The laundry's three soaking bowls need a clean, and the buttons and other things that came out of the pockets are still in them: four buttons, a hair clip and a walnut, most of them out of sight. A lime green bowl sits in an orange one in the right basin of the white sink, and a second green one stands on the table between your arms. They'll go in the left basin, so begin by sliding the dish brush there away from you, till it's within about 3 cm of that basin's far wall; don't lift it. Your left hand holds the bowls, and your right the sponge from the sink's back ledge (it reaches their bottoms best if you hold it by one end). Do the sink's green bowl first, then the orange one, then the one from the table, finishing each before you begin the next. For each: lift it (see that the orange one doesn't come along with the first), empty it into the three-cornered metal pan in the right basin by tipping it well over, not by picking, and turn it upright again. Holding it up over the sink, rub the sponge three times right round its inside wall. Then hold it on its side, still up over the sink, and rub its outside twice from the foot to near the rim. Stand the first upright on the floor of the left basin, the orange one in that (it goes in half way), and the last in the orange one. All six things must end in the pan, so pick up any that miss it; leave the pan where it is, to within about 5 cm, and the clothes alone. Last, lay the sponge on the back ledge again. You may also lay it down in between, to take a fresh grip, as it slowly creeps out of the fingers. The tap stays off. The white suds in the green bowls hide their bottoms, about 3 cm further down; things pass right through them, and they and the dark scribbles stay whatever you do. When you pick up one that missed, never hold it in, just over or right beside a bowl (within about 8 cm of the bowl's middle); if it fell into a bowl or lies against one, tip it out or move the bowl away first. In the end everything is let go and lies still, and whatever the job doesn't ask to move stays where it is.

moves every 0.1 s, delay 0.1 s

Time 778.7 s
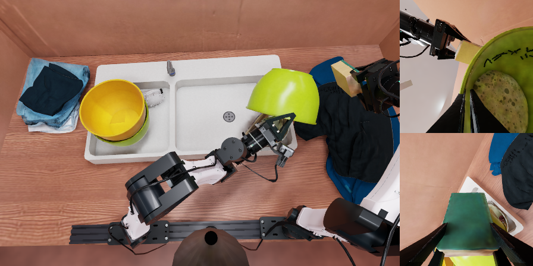C567 R595630337482568571550569447055 L560644319581465546510587548005

L499529496500500506496
L500526498498499505496
L499524499498498505496
L499523500498498504496
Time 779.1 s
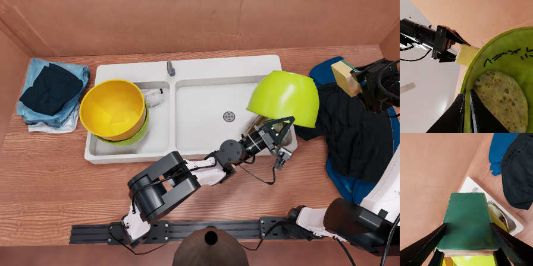C567 R595630337482568571550569447055 L560645318582465544510586550005

L499523500498498504496
L499520501498498504496
L499512501498498502496
L498503501
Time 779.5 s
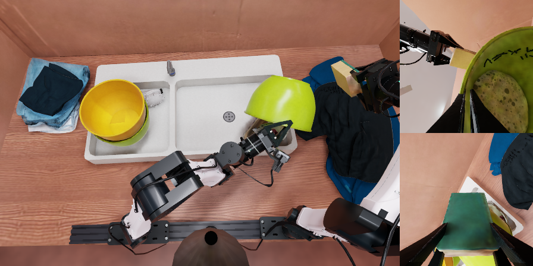C567 R595630337482568571550569447055 L560651318584468545506587549005

hold
L499500502
L499500501
hold
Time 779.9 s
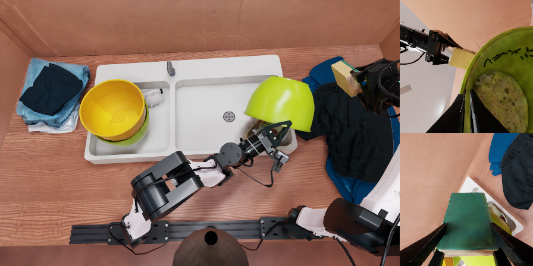C567 R595630337482568571550569447055 L560651318583469546506587549005

hold
hold
hold
L503494508495498501496
L507488517490496502496
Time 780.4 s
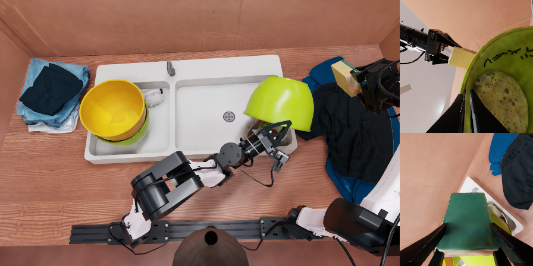C567 R595630337482568571550569447055 L560651318583469546506587549005

L508474527485494501496
L507447532484492494496
L503440537482489492496
L500438539482488490496
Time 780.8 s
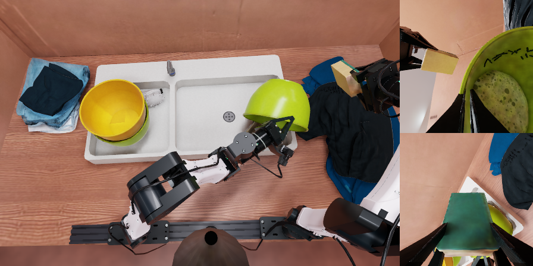C567 R595630337482568571550569447055 L565657325583492555489595530005

L496438542482487488496
L493439545481486487496
L489443545481486486496
L487447544481486485496
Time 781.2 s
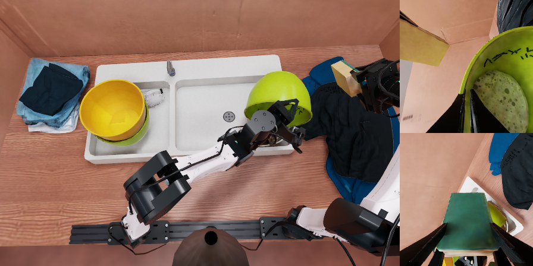C567 R595630337482568571550569447055 L567652337575509565484599505005

L483458538482485484496
L479468533482485483496
L473478525483484482496
L467483519483483481496
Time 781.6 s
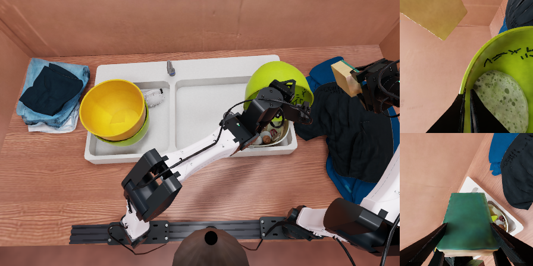C567 R595630337482568571550569447055 L563645347566517573493598484005

L461480514485481479496
L455477510486480477496
L450474506486480477496
L447472505487479476496
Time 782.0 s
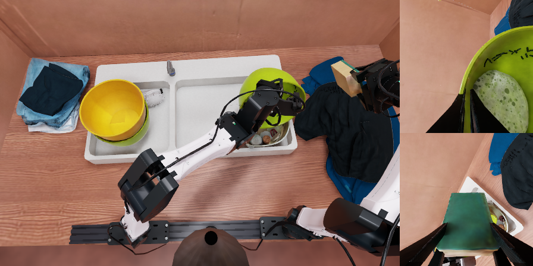C567 R595630337482568571550569447055 L555648350556523580509594467005

L447473503487479476496
L447476503487479476496
R497500500 L447481502487479476496
R494500499499500501490 L447483501488479476496
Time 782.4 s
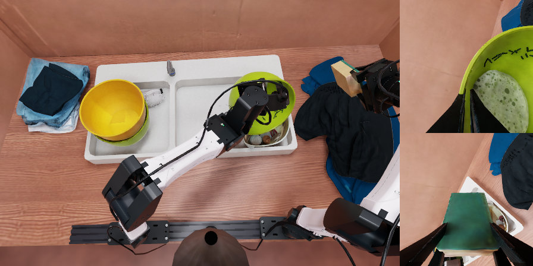C567 R595630337482568571550569447055 L542648351543527586530586458005

R482501497497500502490 L446485500488479476496
R471502494495500503490 L447485499488479476496
R460502492494500504490 L451485498489480477496
R457499488494501504490 L455484498491481478496
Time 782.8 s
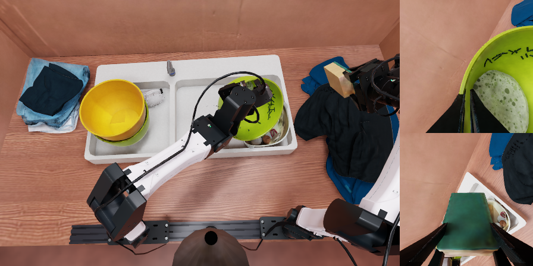C567 R589632337478570568548568445055 L528650350531535588550573453005

R461497487494502504490 L462485497493484480496
R462498487494503504490 L463487497493485481496
R461500489493503504490 L463489496493485482496
R461500488493503504490 L463490496493485482496
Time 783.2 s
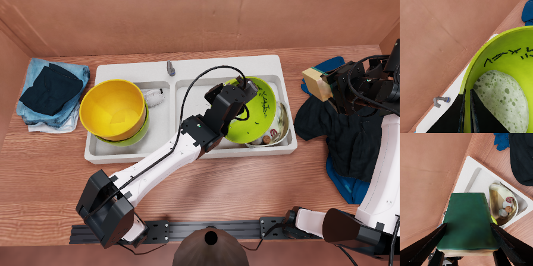C567 R575632335473573562546567441055 L518651349523542588565561454005

R461500488493503504490 L463490495494484482496
R461499488494504504490 L463490494494484482496
R462498488494504504490 L464491493494485482496
R462498487493504504490 L464492493493484482496
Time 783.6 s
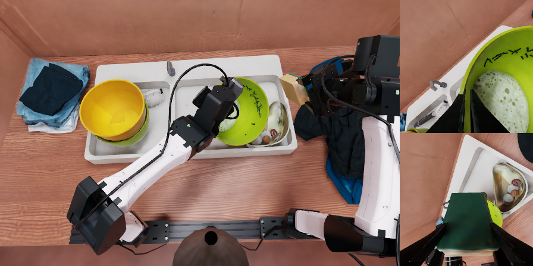C567 R560633333468577555544564436055 L509653348516548586577549458005

R462498487493504504490 L465493493493485482496
R463496489494504504490 L467494492493485482496
R463495492495505504490 L468495491493486482496
R462494493495505504490 L469496490493486482496
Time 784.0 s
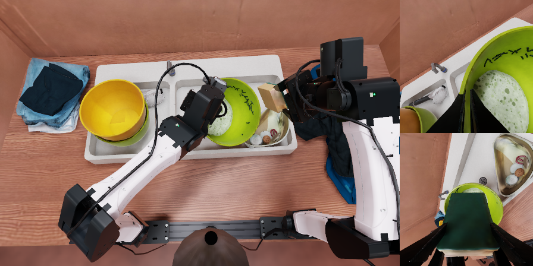C567 R547635329464580548542560431055 L500655346510554584585539465005

R462495495495504504490 L471496490494486482496
R462497495494504504490 L472497489493486482496
R462497495494504504490 L472499488493486482496
R462497495494504505490 L472499488493486483496
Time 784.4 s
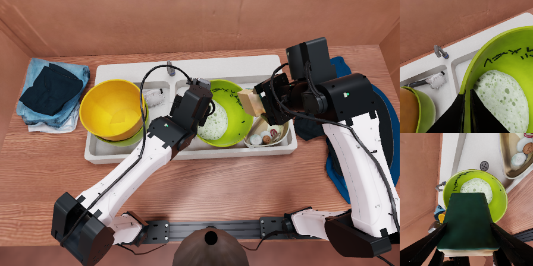C567 R532635325459582540539555427055 L490659343505562579594525475005

R464497496495504505490 L474499488494487483496
R468496496496504504490 L478497488495488484496
R472495498497504503490 L481497489495490486496
R477494500498504503490 L485496490496491487496
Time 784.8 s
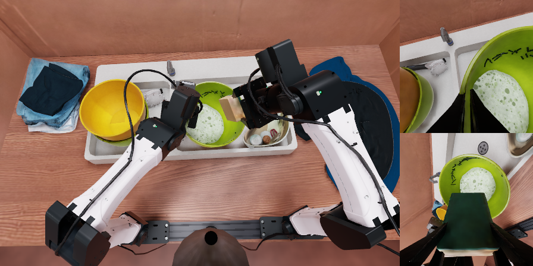C567 R520637323456583533537551422055 L482661340502568574598513485005

R484494501500503502490 L488495493498493489496
R487494501500502502490 L490495493498494490496
R488493501 L489495493498494491496
R488493501501501502490 L489494492498494492496
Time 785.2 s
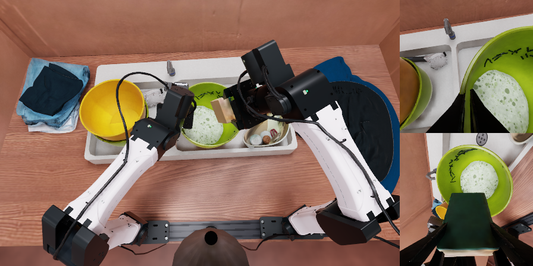C567 R514637322455584531534548419055 L480663339503570571599507489005

R488494501 L490494493499494492496
R488493502 L490493493499495492496
R489493502502501502490 L491494494499495493496
R490492503502501502490 L492493494500496494496
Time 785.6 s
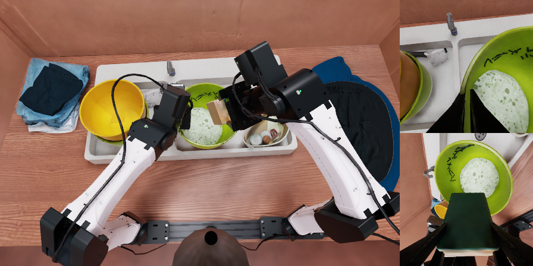C567 R512638321454584529534546418055 L478663338503572569600504492005

R491492503503501501490 L494493495500496494496
R492492502503500501490 L495492495500497495496
R494492502503500501490 L495491496501497495496
R496492504503501501490 L495491497501497495496
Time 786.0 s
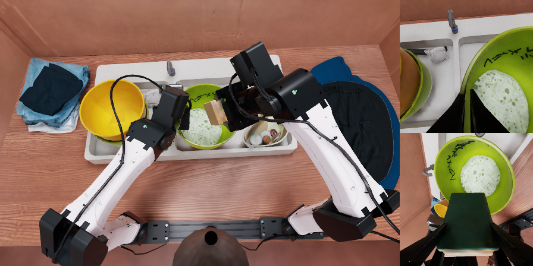C567 R510638321454584528533546417055 L477664338503573569600503493005

R496492504504500501490 L495490497501497495496
R496493503504500501490 L496492497501497496496
R497493503504500500490 L499495498501499497496
R498494502 L500497500
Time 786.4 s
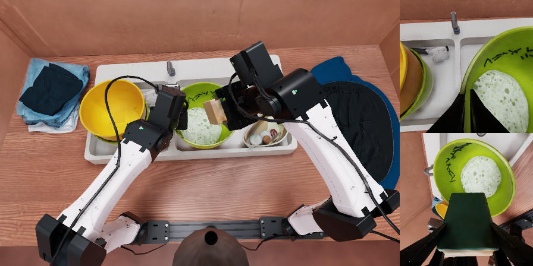C567 R509637321453583529533547418055 L476662337503572569600500496005

R499496502
hold
hold
hold
